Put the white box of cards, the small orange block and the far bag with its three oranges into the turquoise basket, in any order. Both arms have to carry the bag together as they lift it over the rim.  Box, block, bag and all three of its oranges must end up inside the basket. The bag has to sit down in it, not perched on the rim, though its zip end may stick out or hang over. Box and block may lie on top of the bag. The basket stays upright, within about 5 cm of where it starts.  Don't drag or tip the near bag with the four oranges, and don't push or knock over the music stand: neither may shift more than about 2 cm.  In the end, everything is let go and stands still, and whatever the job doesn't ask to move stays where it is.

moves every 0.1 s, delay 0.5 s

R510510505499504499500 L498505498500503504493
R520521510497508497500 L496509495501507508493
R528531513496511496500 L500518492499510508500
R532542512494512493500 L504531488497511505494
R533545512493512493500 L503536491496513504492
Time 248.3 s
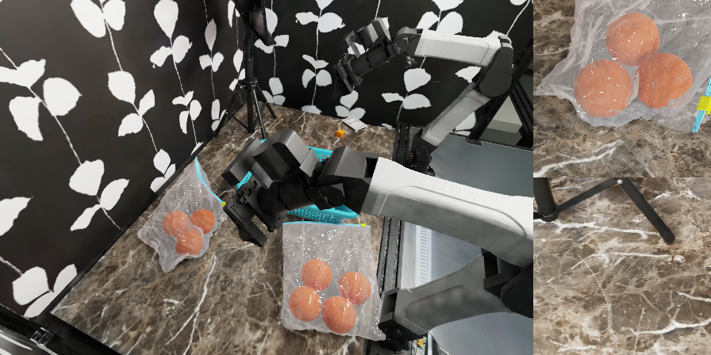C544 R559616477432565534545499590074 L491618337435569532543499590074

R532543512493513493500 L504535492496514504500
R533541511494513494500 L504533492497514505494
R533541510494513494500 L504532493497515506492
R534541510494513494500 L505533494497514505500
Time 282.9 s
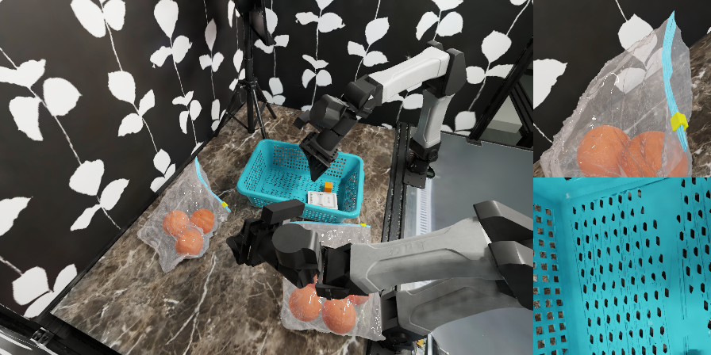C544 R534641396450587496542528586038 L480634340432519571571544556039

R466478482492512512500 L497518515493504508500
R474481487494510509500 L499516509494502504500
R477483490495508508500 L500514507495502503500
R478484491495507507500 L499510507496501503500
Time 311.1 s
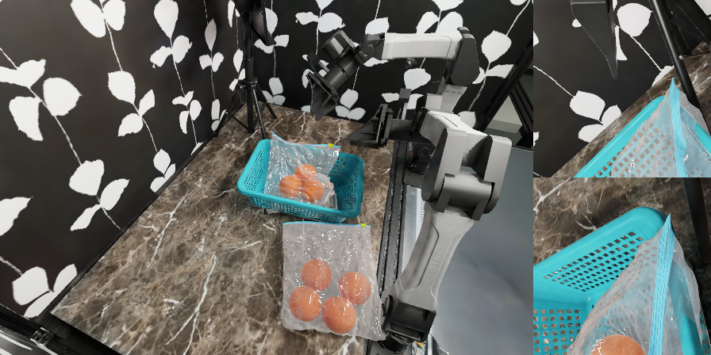C544 R536618440431566471537567565074 L558618412409514540538569562074

L501496501
L501496501
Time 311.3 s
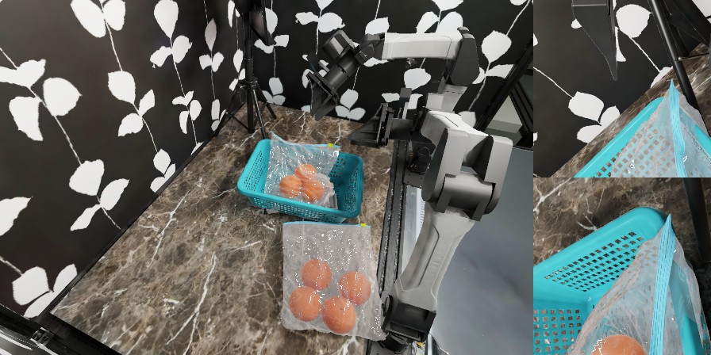C544 R536618440431566471537567565074 L558618412410515540539568562074

done
